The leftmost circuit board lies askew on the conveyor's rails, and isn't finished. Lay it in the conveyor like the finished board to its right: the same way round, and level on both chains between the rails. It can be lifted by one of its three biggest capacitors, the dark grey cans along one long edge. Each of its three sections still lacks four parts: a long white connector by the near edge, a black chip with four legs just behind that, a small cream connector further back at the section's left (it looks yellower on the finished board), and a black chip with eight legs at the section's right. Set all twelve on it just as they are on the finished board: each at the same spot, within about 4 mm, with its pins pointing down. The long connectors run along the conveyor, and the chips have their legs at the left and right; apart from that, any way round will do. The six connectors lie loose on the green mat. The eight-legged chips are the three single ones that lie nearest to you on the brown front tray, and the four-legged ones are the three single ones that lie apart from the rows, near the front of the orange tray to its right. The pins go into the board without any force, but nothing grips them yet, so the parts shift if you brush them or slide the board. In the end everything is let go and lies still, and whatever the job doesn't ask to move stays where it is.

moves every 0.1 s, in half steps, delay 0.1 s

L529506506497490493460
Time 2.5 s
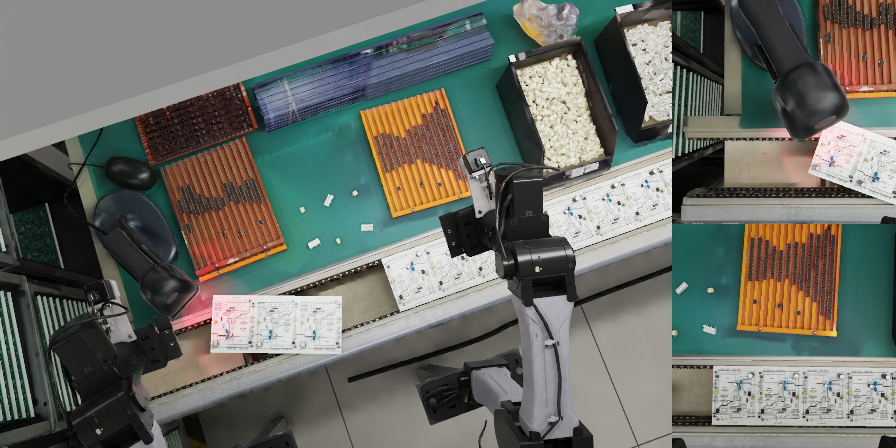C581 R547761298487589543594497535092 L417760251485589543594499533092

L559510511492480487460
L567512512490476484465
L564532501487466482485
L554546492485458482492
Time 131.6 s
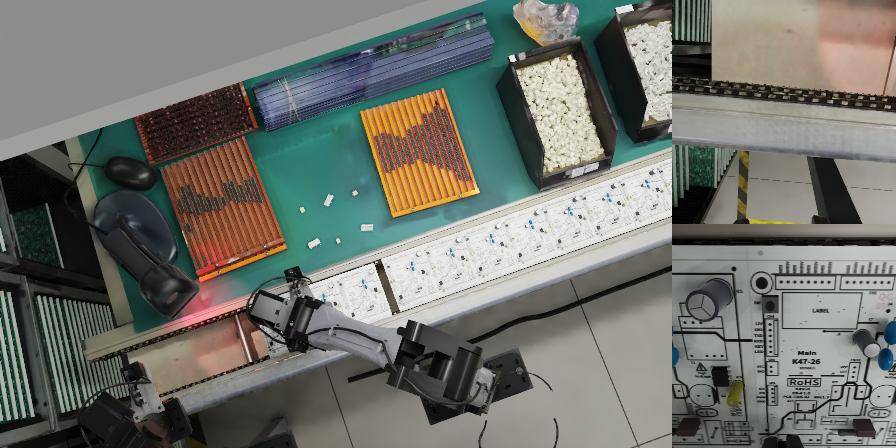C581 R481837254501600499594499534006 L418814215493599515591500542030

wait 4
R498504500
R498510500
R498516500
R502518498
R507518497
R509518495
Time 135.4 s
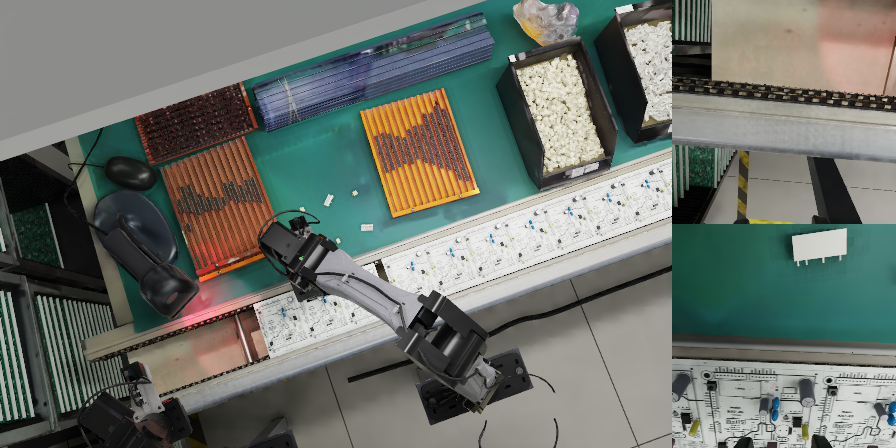C581 R486826277503600495592499540029 L418814215493599515591500542030

R527484575488478496500
R525484562490480497500
R523490550490482497500
R523492538490484497500
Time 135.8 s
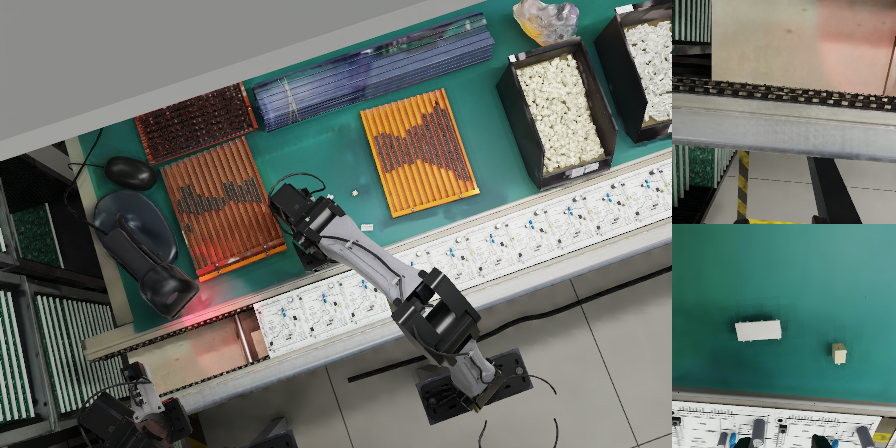C581 R489826290505600493589499545029 L418814215493599515591500542030

R519494535492486499500
R518494531492488499500
R514494526494490499500
R511496522494492499500
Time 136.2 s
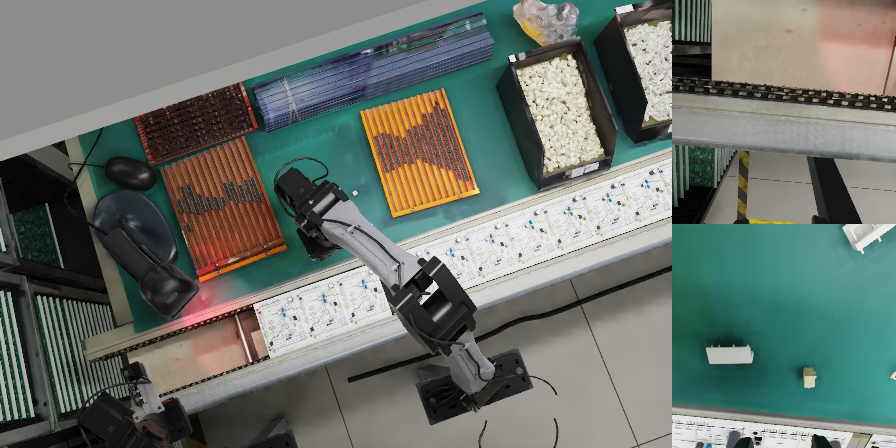C581 R491827295507599491587499549029 L418814215493599515591500542030

R512498518496494499500
R511500520496496501500
R513500522
R509498522
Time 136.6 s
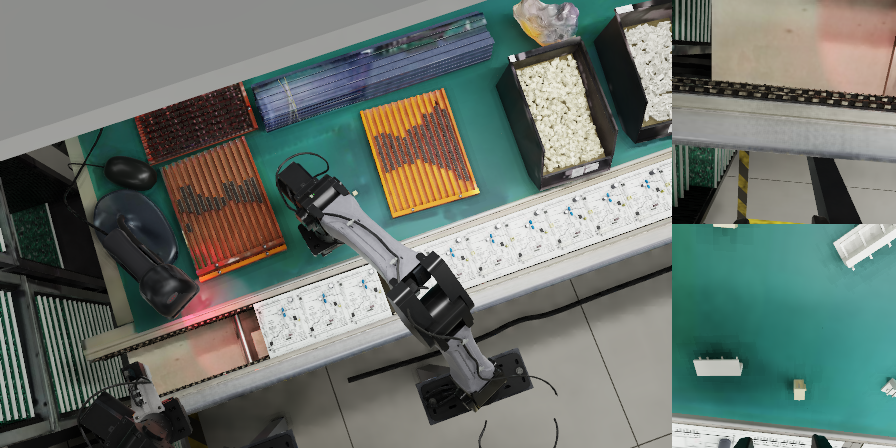C581 R492828296508599490586499550029 L418814215493599515591500542030

R505494519
R502490516
R500488514
R500490512
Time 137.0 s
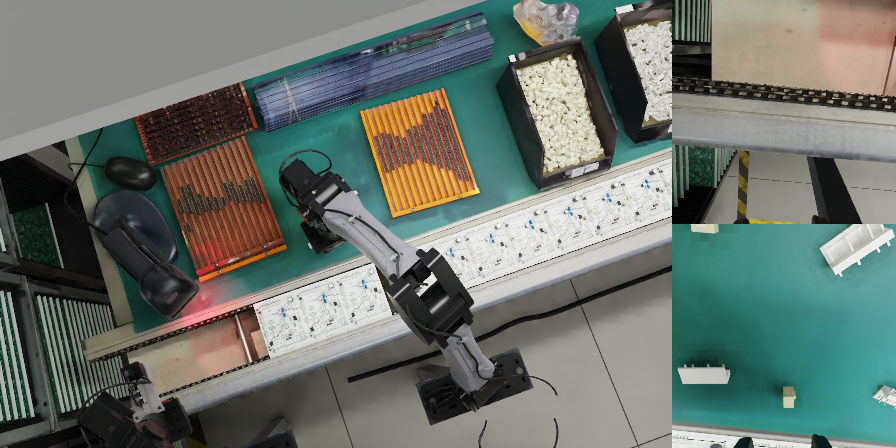C581 R493829297508599489586499551029 L418814215493599515591500542030

R503490508
R504496503
R505498497
R503500496
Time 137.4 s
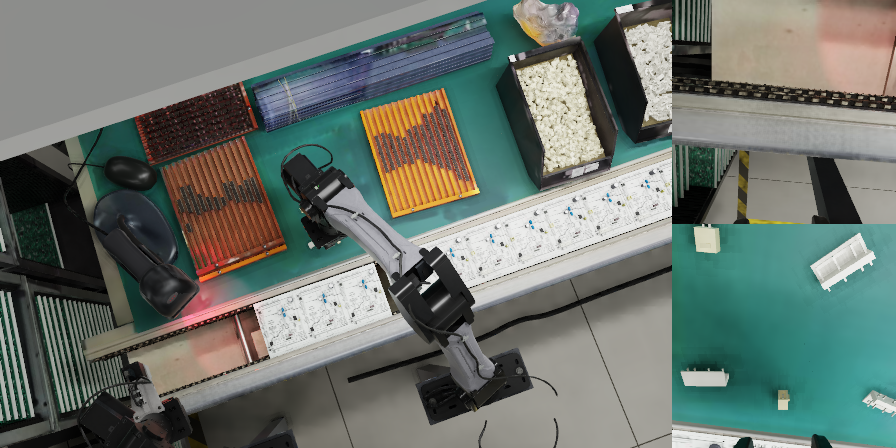C581 R493828299506599490586500551029 L418814215493599515591500542030

R503500496
hold
hold
hold
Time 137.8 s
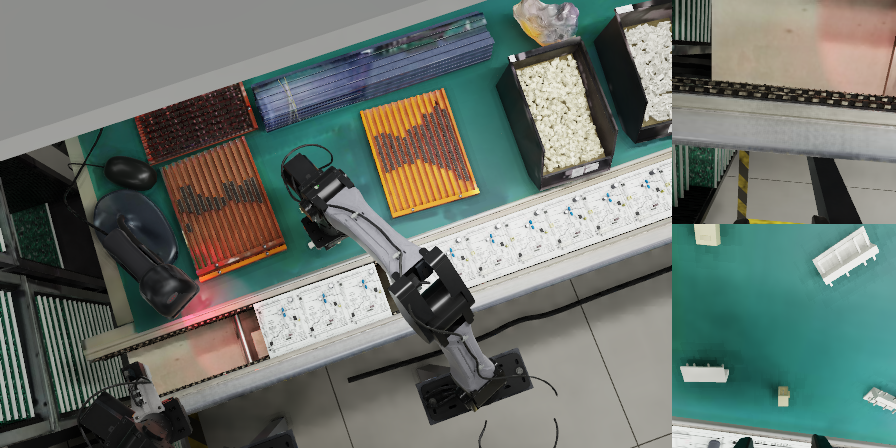C581 R493828299506599489586500552029 L418814215493599515591500542030

hold
R500512498487496490500
R500524498472494482500
R503524496474494484500
R513526484470494481500
R520514475469494479500
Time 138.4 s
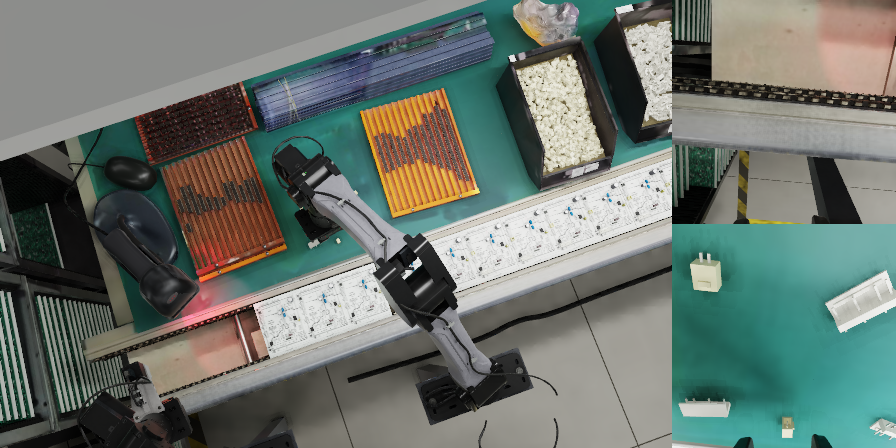C581 R491832301512597481585500553029 L418814215493599515591500542030

R510508485470492481500
R513508484476494486500
R520506477482496487500
R520504477487498492500
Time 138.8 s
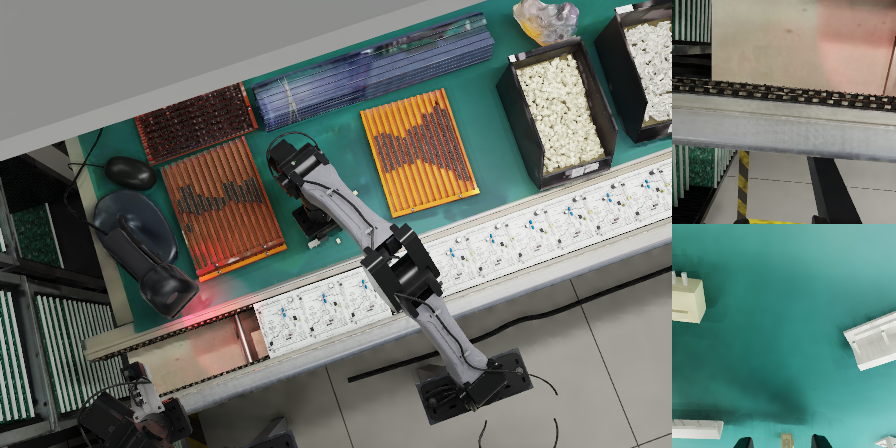C581 R491835300519594471583500556029 L418814215493599515591500542030

R512504486493500495500
R510510489494500497500
R510514489495500495500
R510514489495500495500
R510514489495500495500
R510512489495500495500
R508512489495500495500
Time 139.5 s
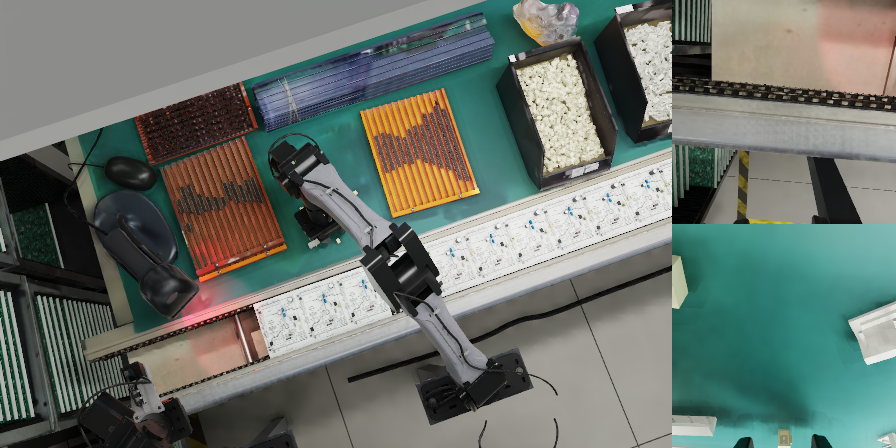C581 R492835300521593469583500556029 L418814215493599515591500542030

R508510489494500497500
R507508491
R505502495
hold
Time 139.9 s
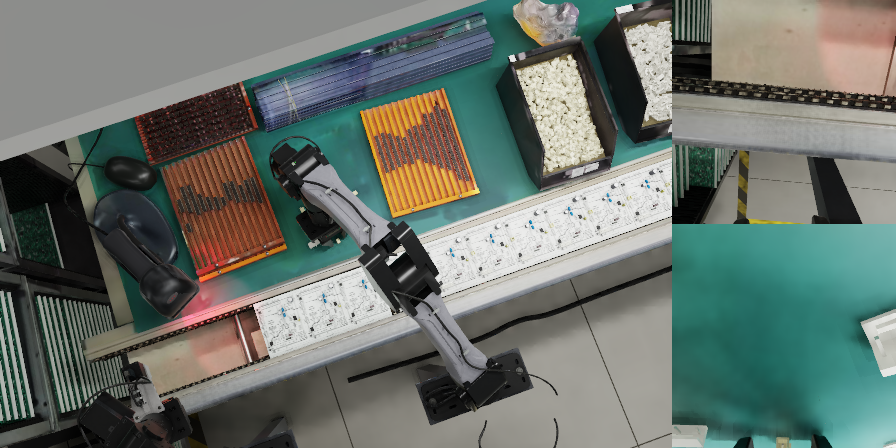C581 R493837298522592467583500556029 L418814215493599515591500542030

hold
R500500500500500500495
R500500500500500500495
R500500500500500500492
R498500500500498500492
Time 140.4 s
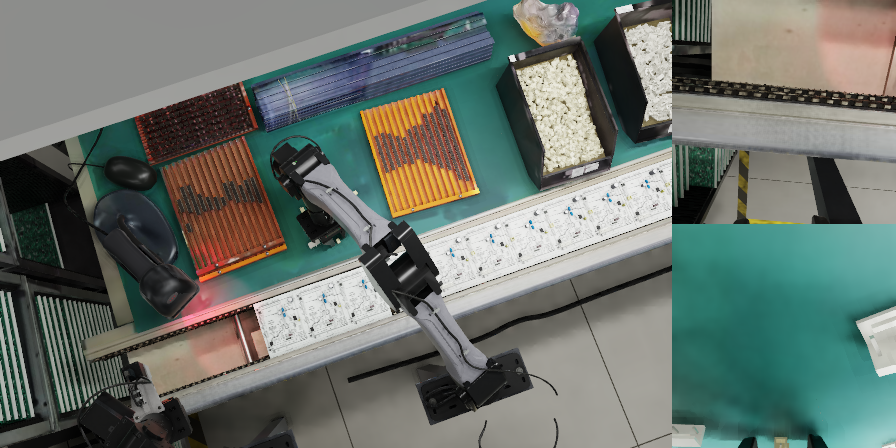C581 R493837298522592466583501556024 L418814215493599515591500542030

R498500500500498500492
R498500500502500500492
R498500500502500500492
R496500499502500500494
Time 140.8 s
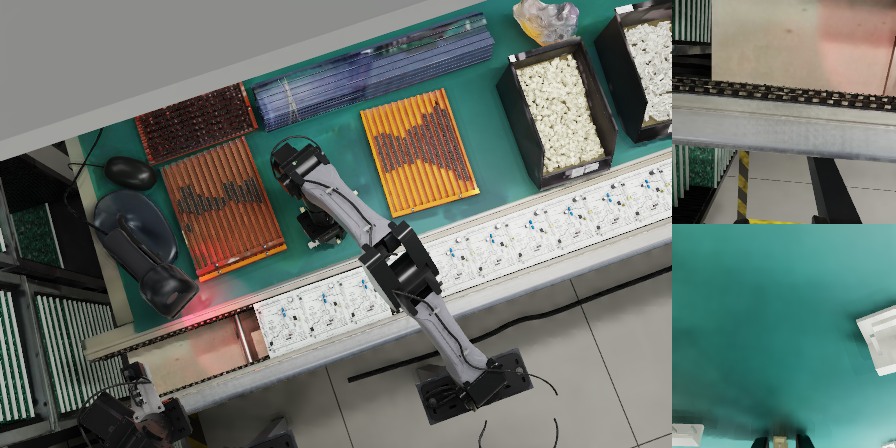C581 R494837298522591466583501556013 L418814215493599515591500542030

R496500501502500500495
R496500501502500500495
R496500501502500502495
R495500503502500502495
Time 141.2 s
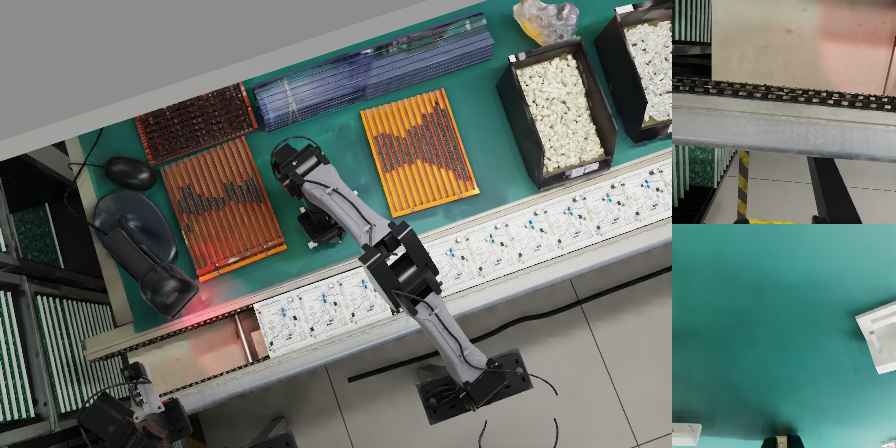C581 R494837298523591466583500556006 L418814215493599515591500542030

R498500502502500502495
R495450505511500510506
R493402507520500517500
R477386489517496521500
R461376476513492524500
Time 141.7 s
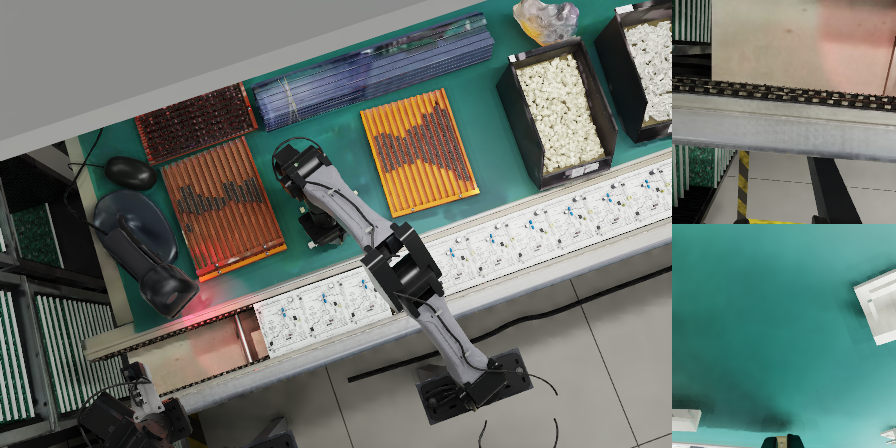C581 R494834297521592468583501556006 L418814215493599515591500542030

R452408456514488530500
R450442440513484534500
R449462436518482541500
R436462454529482551500
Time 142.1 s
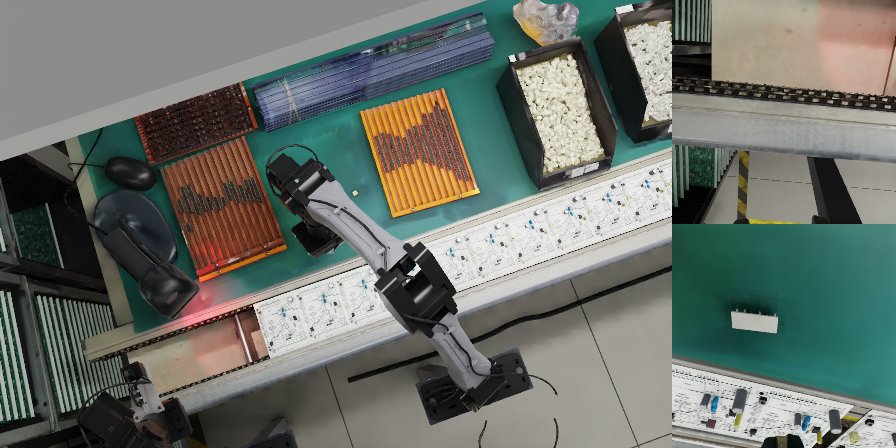C581 R490824290512595472580507560006 L418814215493599515591500542030

R426464469536482558500
R419464472540480560500
R415466473542480559500
R411466475544480559500
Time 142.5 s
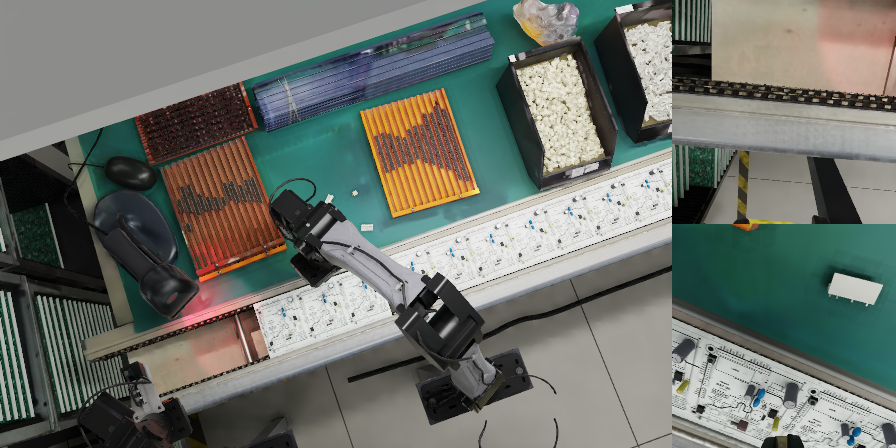C581 R485824279496598483572515568006 L418814215493599515591500542030

R408464476546482559500
R408462478546484559500
R408458480548486560500
R405456484550490560500
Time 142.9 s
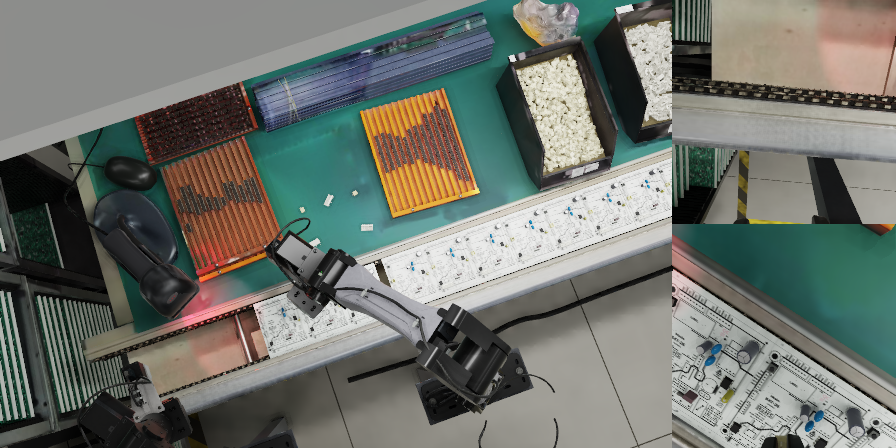C581 R479825269478597495560518578006 L418814215493599515591500542030

R405454484552492560500
R405450488554494561500
R404448490554496561500
R406446492554498561500
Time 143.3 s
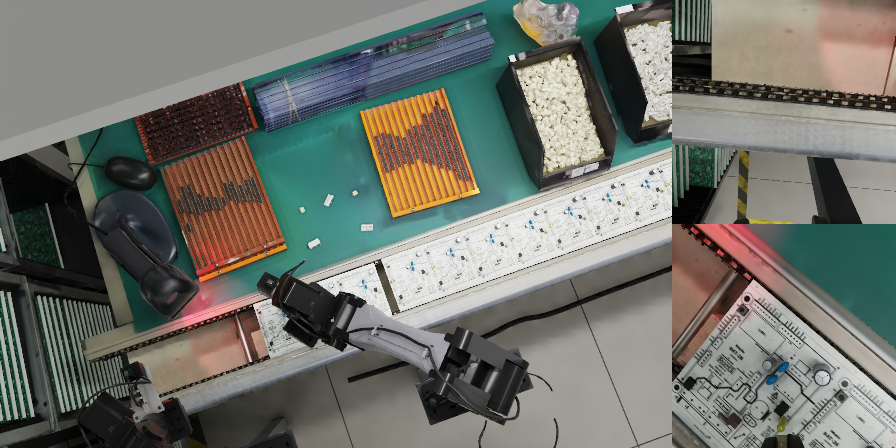C581 R472829260461592508548513587006 L418814215493599515591500542030

R408454496552500560500
R411458499550502560500
R419450512541504553500
R429460518532506545500
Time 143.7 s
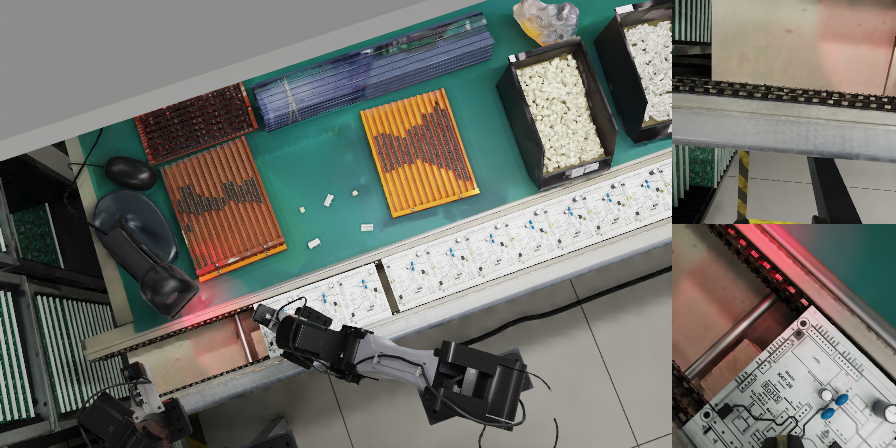C581 R466832253446581521540503591006 L418814215493599515591500542030

R438468521525508538500
R447478514520506531500
R454480509516506527500
R456472510514504526500
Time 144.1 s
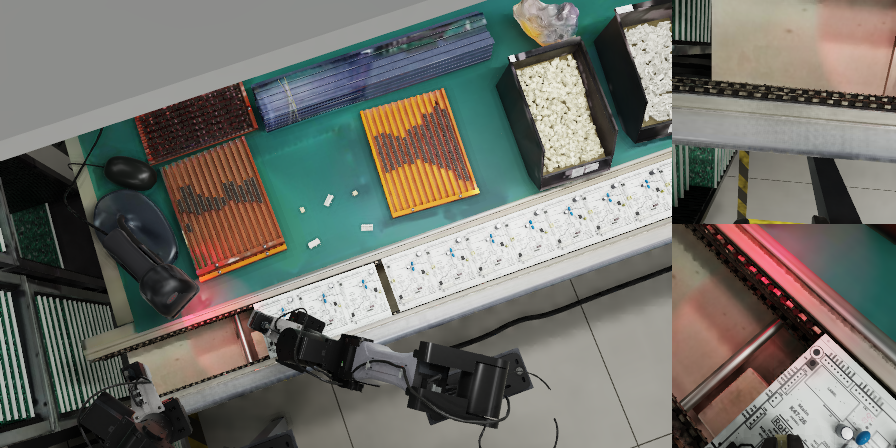C581 R462835253439575527541500591006 L418814215493599515591500542030

R460470512513506524500
R466472513511506522500
R468476513511506520500
R472474512509504520500
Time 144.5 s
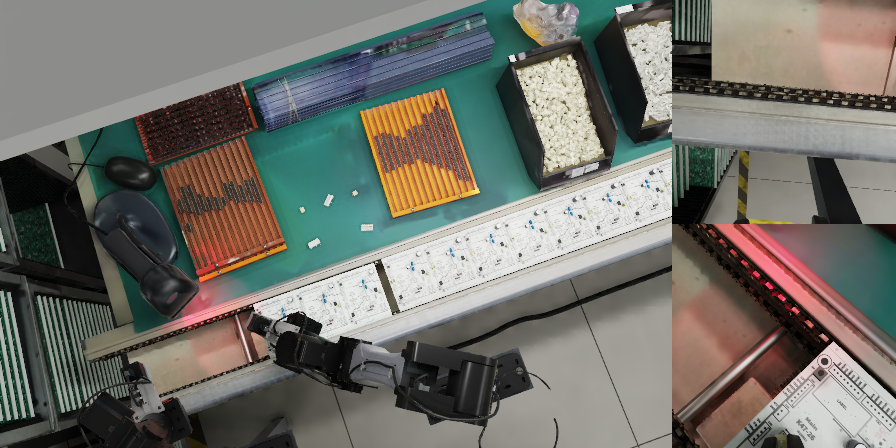C581 R460836253437572529541499591006 L418814215493599515591500542030

R472476512510504518500
R472478510508504517500
R474478510508504515500
R476478509508504515500
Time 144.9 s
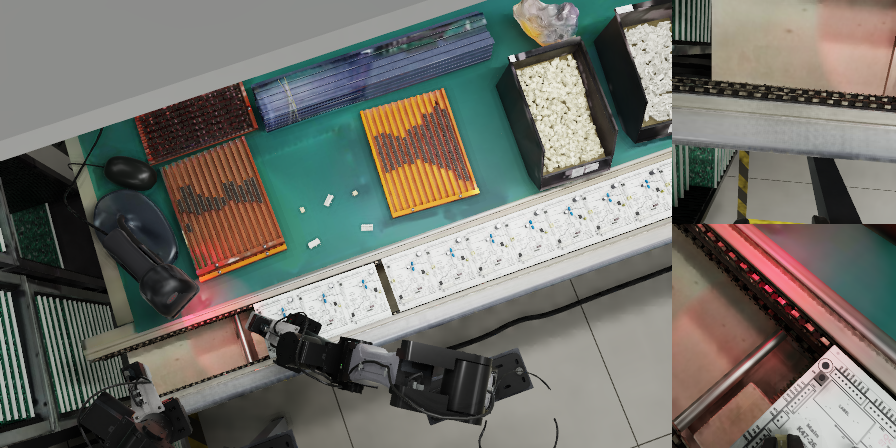C581 R460837254436571530541499591006 L418814215493599515591500542030

R478478509508504513500
R478478509506504513500
R480478509506504511500
R481478507506504511500
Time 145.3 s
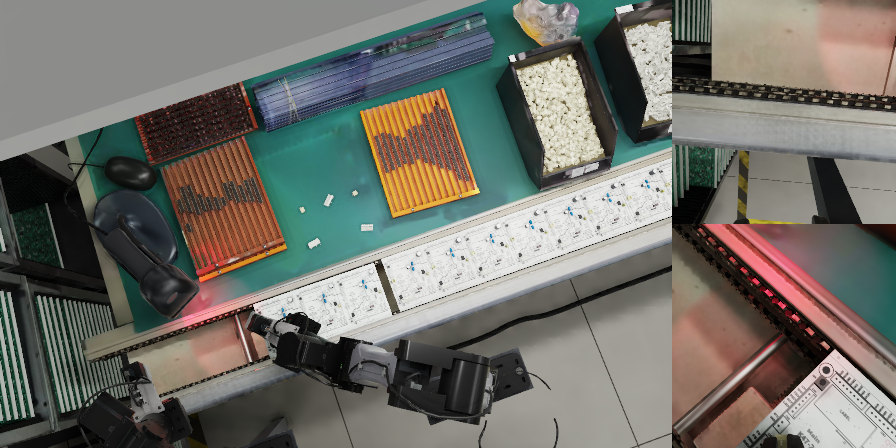C581 R459837254435570530541499591006 L418814215493599515591500542030

R483478508506504511500
R483478506504502511500
R485480506503502508500
R489486504
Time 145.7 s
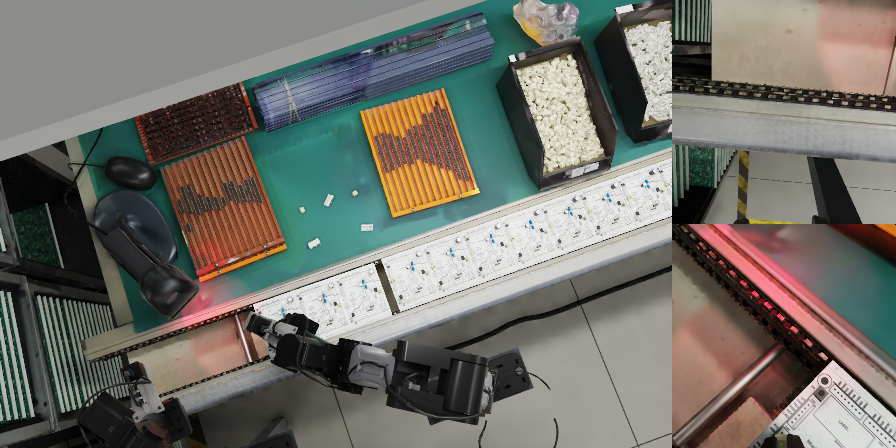C581 R458836254433567532542498591006 L418814215493599515591500542030

R493490503
R494492501
R494492501
R494492501
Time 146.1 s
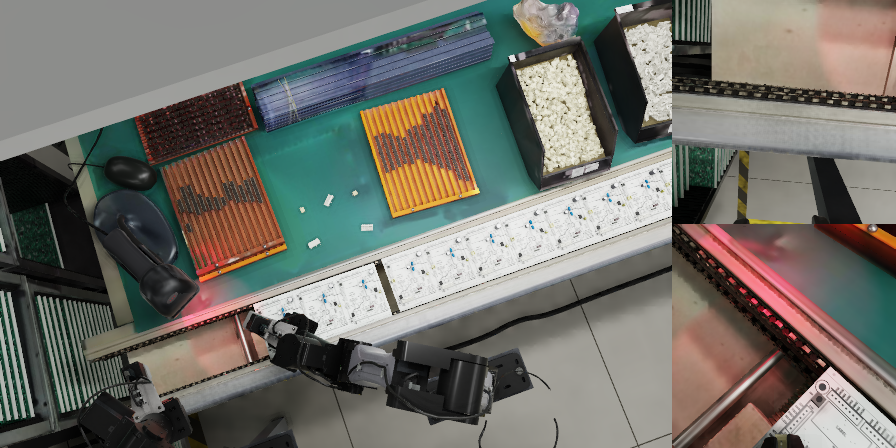C581 R457835255433566533543498590006 L418814215493599515591500542030

R494492501
R496494501
R496494499
R498498500
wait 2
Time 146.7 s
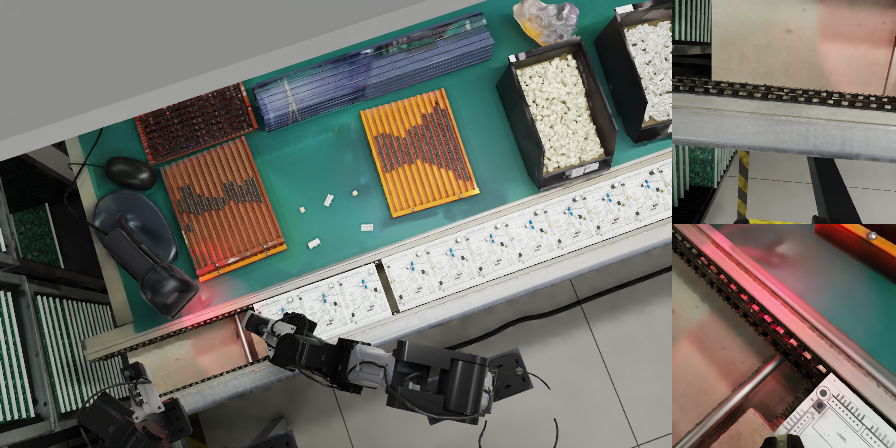C581 R457835255432566533543498590006 L418814215493599515591500542030

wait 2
R502506500
R500512500
R500518500
R500520500
R502520500
R502516500
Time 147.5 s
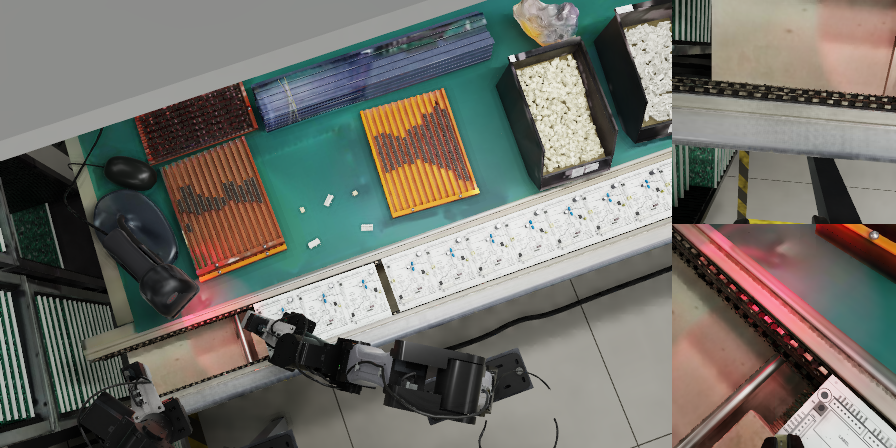C581 R456835255432566533543498590006 L418814215493599515591500542030

R502512500
R502512498
R504514499
R504514499
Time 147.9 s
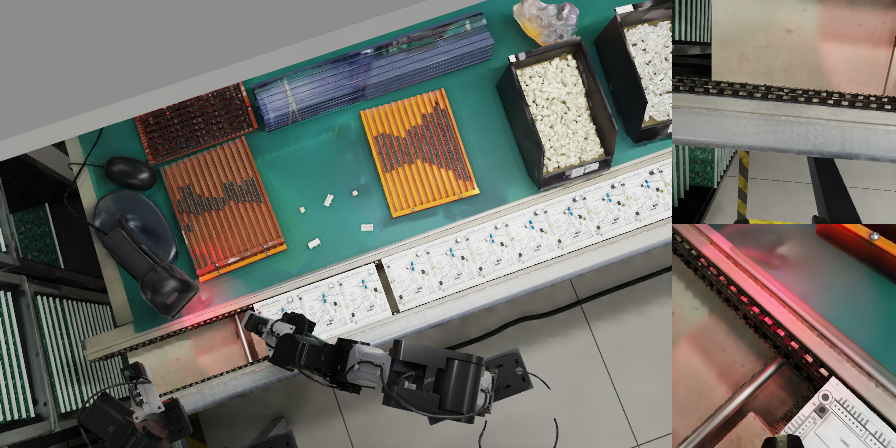C581 R456835255432565533543498590006 L418814215493599515591500542030

R504512499
R504508499
R504506499
R504504499
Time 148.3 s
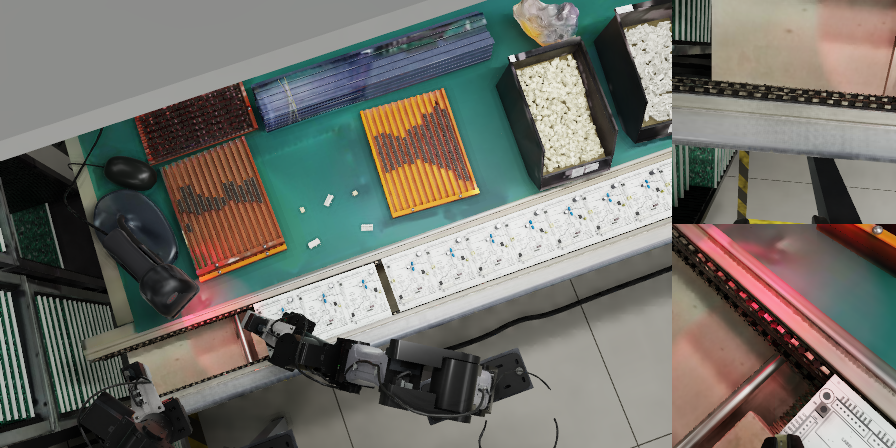C581 R456836255432565533543498590006 L418814215493599515591500542030

R504506499
R506506499
R506506499
R504506499
R504504499
R502504498
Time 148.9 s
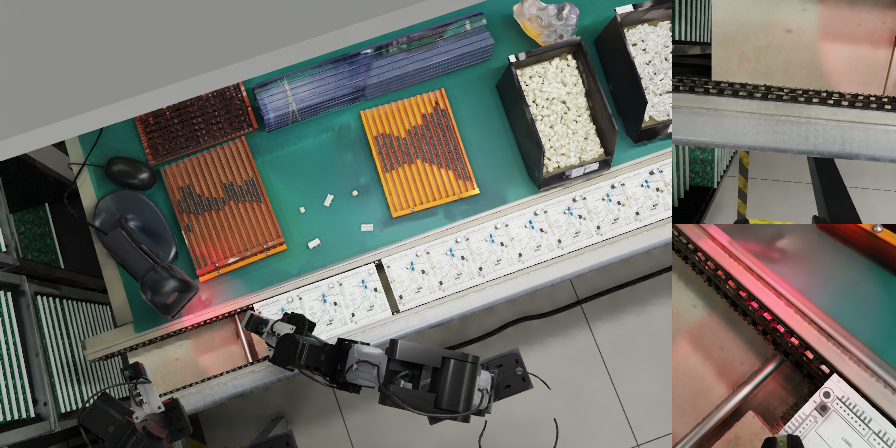C581 R456837255432565533543498590006 L418814215493599515591500542030

R502502500
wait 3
R500500498500500500514
R500500500500500500512
R502500500500500500508
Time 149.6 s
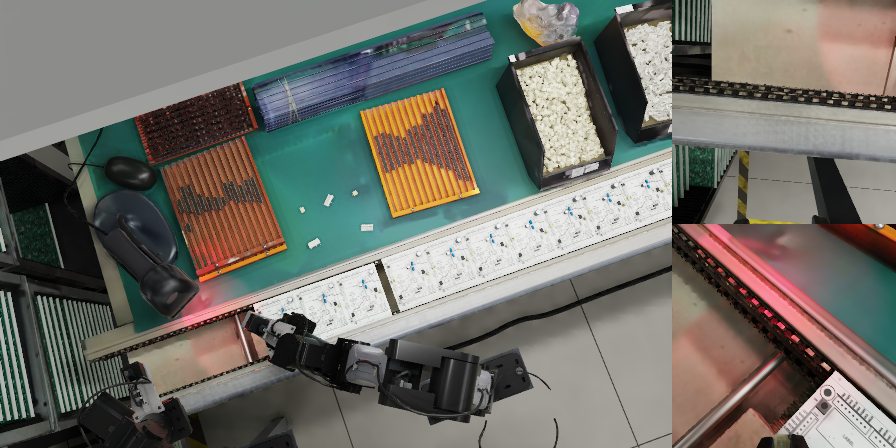C581 R456837255432566533543498590014 L418814215493599515591500542030

hold
hold
hold
R496470501
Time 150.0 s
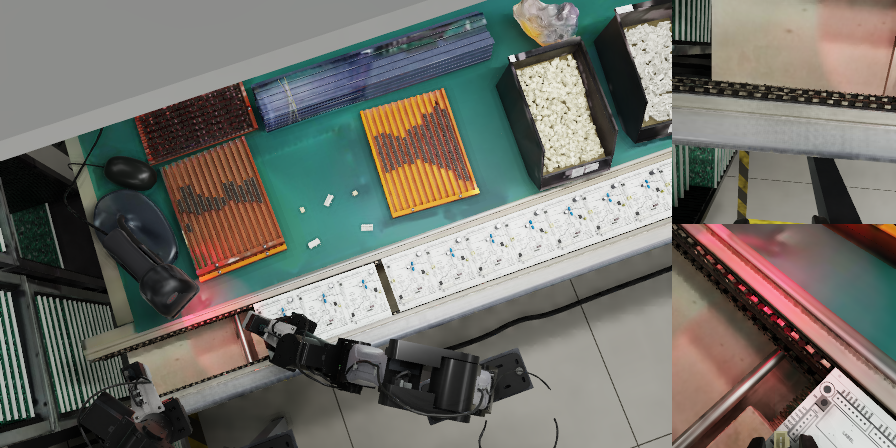C581 R457837255432566533543498590018 L418814215493599515591500542030

R496444501
R496448501497500492500
R490454502492500487500
R488472502487500476507
R498490500483500465507
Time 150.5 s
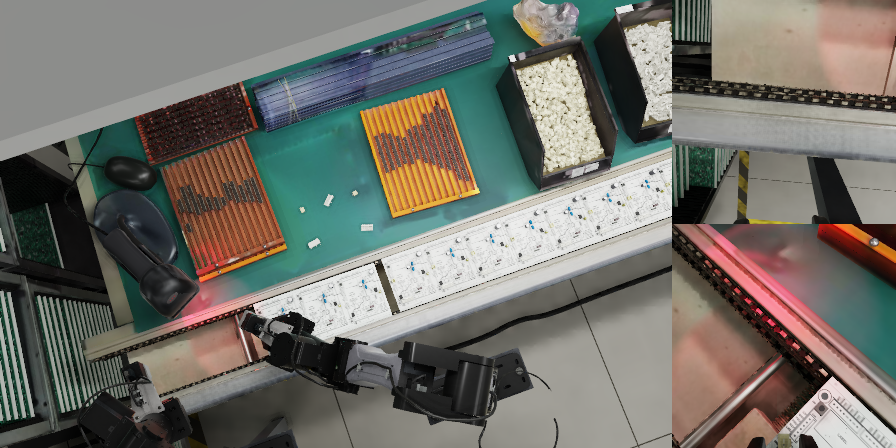C581 R456833254435569531542498591019 L418814215493599515591500542030

R508498501482500459505
R516502502480500457500
R522510501479500452500
R529520498476500446500
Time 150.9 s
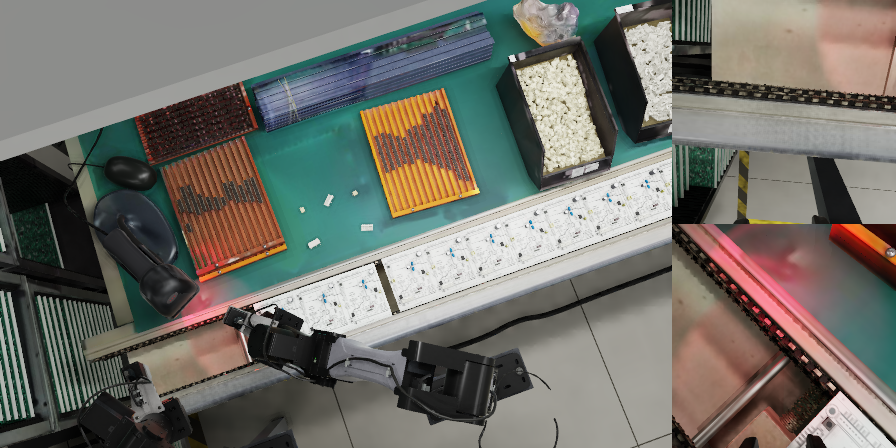C581 R453830255444579526541499591024 L418814215493599515591500542030

R531526496474500442500
R535526495474502442500
R539522494474502442500
R544520492475502440500
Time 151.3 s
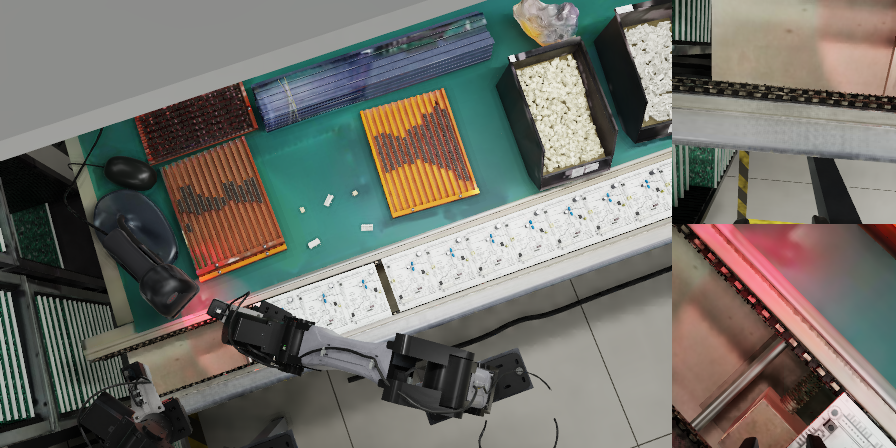C581 R451832256462591517541500591024 L418814215493599515591500542030

R546516493475500440500
R548512491475500440500
R552516491479500452500
R552518489485500465500
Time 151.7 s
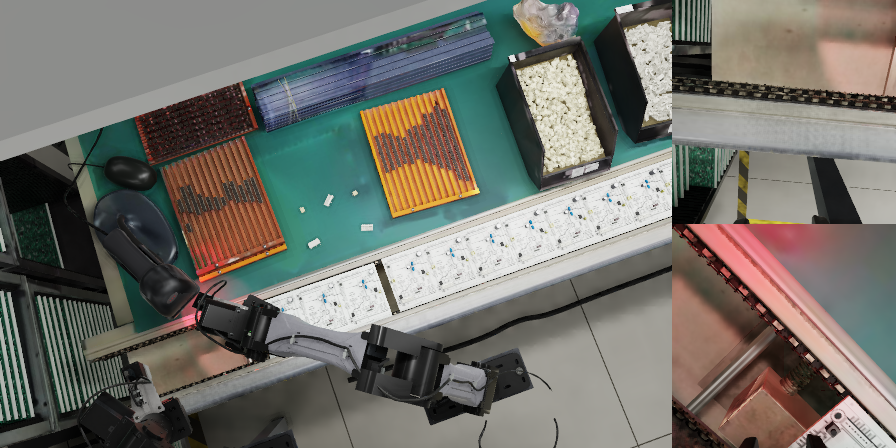C581 R450833256482598508541500591024 L418814215493599515591500542030

R548520491490500474500
R537512495493500481500
R531514496494500485500
R527516498496500485500
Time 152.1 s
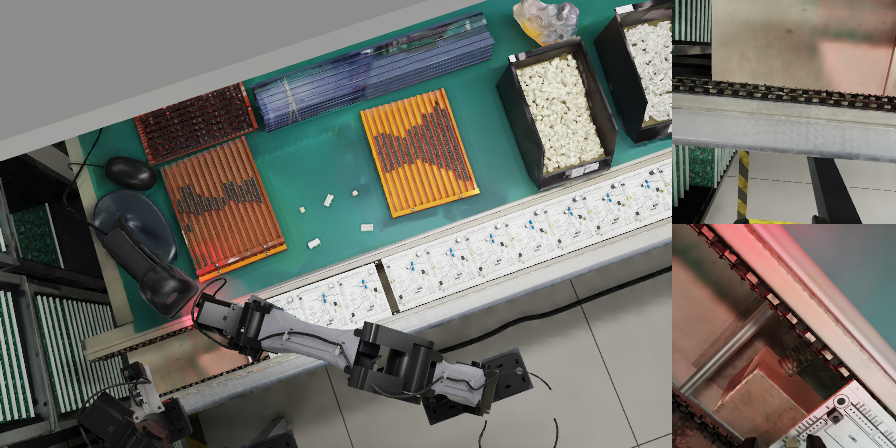C581 R453836255489599505541500591024 L418814215493599515591500542030

R527514498496500487500
R526514500496500487500
R526510500496500487500
R526510500496500487500
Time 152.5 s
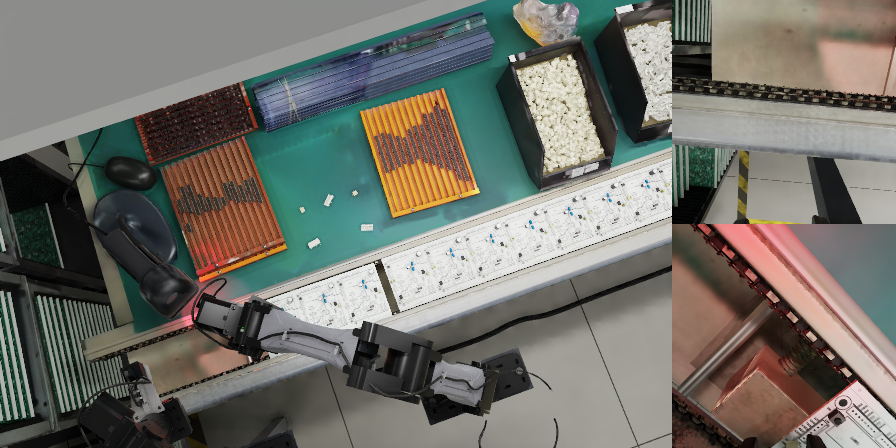C581 R453836255490599504542500591024 L418814215493599515591500542030

R526510500496500487500
R526510500496500487500
R524508500498500488500
R519504497498500490500
R513500496499498494500
R504496499
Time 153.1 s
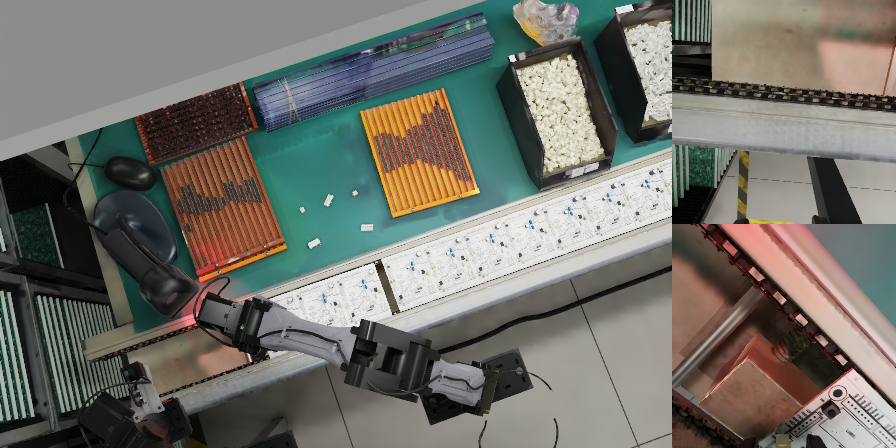C581 R456838255495600503542500591024 L418814215493599515591500542030

R498494500
R496494501
R494494501
R494494501
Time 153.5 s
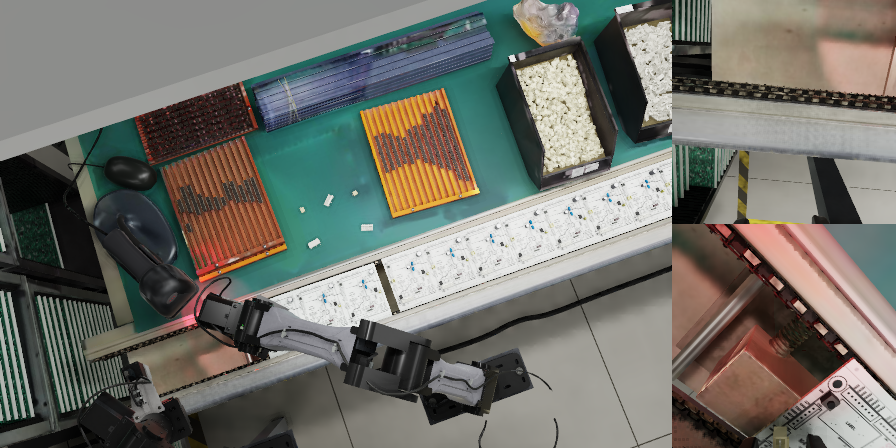C581 R457838255496600502542499591024 L418814215493599515591500542030

R494496501
R494496501
R494496501
R494496501
R494496501
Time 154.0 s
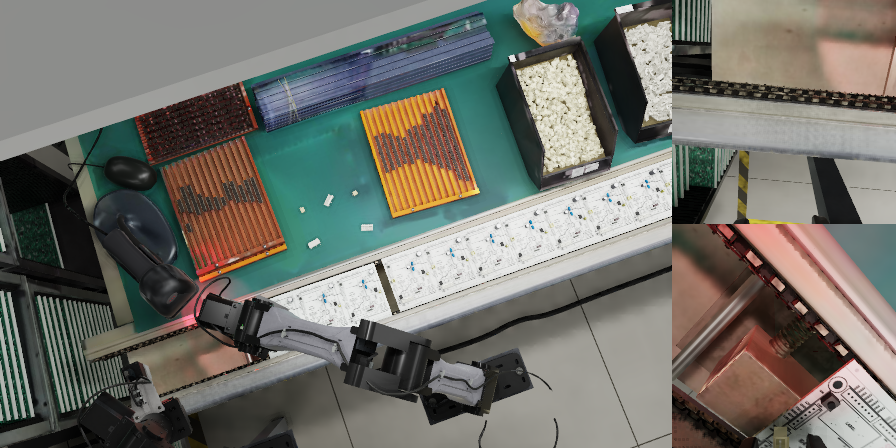C581 R457838255496600502541499591024 L418814215493599515591500542030

R496498501
R496498499
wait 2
R498498500500500502495
R498498500500500502495
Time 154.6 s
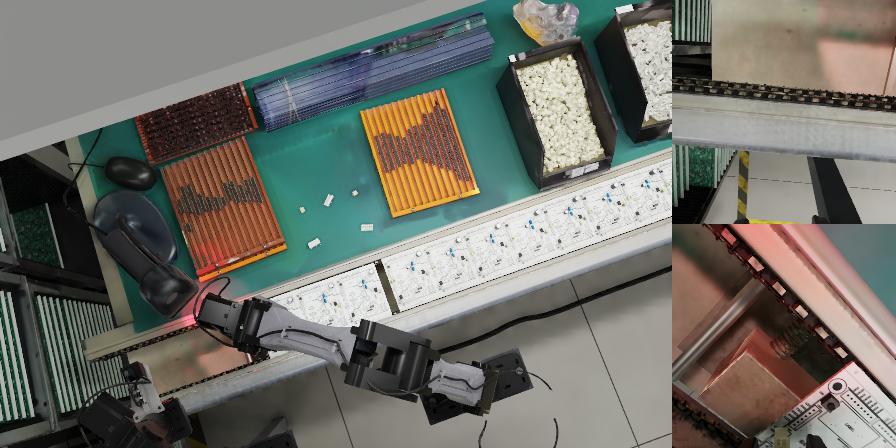C581 R457838255496600503541499591024 L418814215493599515591500542030

R498498500500500502492
R498498500500500502492
R498498500500500502492
R498500502500500502494
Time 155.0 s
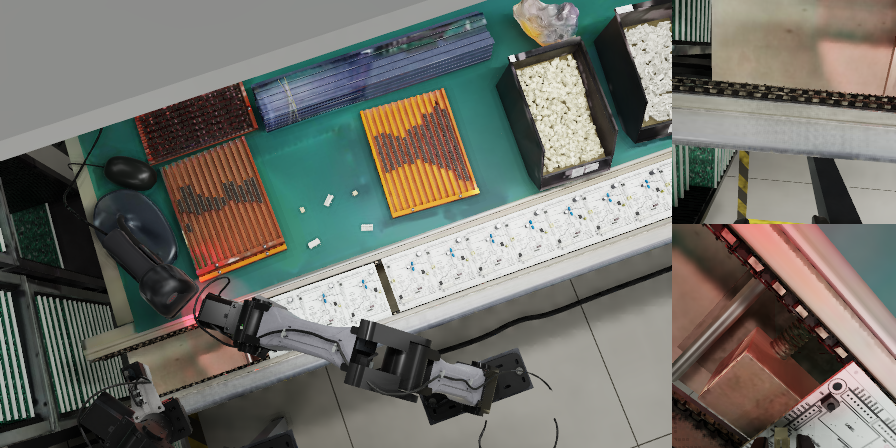C581 R457838255496600503541499591014 L418814215493599515591500542030

R498500500500500500495
R500500500500500500495
R500500500500500500495
R500498500500500500495
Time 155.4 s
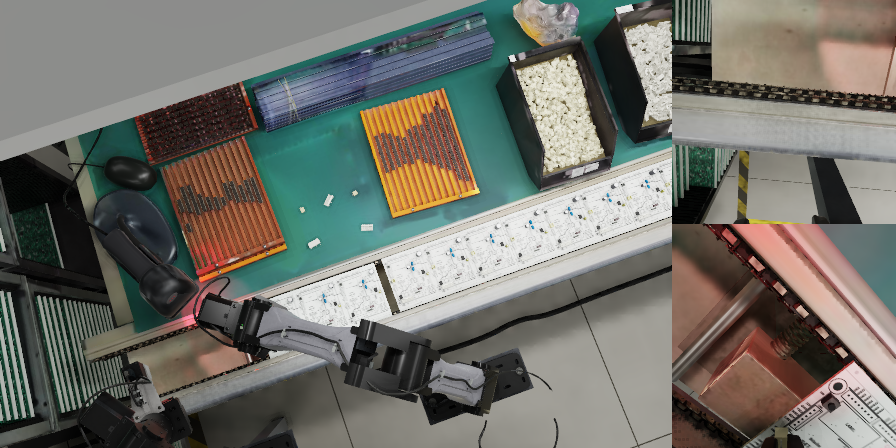C581 R457838255496600502541500591006 L418814215493599515591500542030

R500500500500500500495
R500500500500500500495
R498450502500500500506
R496400501
R500392500505500509500
R513404494508500517500
